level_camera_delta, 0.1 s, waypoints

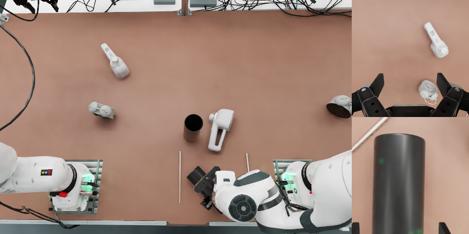R 140 945 -13, -7 99 12, 72 -3 69, 89. L -515 636 647, 3 100 1, 100 -3 4, 89. Camera 1041, -2 95 32, 100 2 0

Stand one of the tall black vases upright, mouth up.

R497529495494503499500
